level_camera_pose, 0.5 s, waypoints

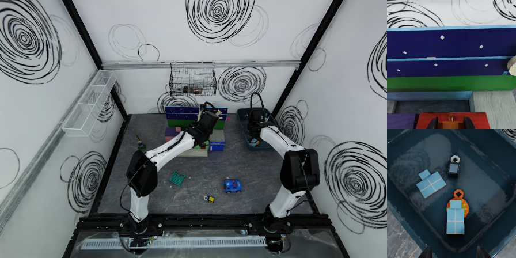R 374 733 576, 40 76 51, 79 0 -62, 40. L 43 639 575, 2 51 86, 100 2 -3, 21. Camera 890, 0 77 64, 100 0 0
R593683394540576551579500438040 L511660394502551586600502497021

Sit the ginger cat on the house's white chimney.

L511661394502550587600501497000
